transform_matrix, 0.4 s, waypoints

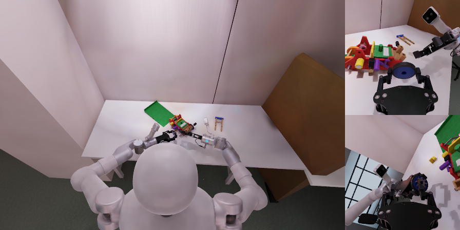R 509 -62 151, 32 95 1, 44 -14 -88, 54. L 520 4 103, 51 -85 -15, -81 -53 24, 54. Camera -122 -31 1109, 63 4 -78, 4 -100 -1
right matrix: 0.839 0.444 0.316 0.509 -0.282 -0.142 0.949 -0.062 0.466 -0.885 0.006 0.151; gripper: 0.054
left matrix: 0.284 -0.813 0.508 0.520 -0.004 -0.531 -0.848 0.004 0.959 0.239 -0.154 0.103; gripper: 0.054

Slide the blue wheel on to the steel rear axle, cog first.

right matrix: 0.748 0.548 0.373 0.519 -0.259 -0.276 0.925 -0.076 0.611 -0.789 -0.064 0.153; gripper: 0.048
left matrix: 0.363 -0.716 0.596 0.530 -0.027 -0.647 -0.762 -0.011 0.932 0.260 -0.254 0.048; gripper: 0.042
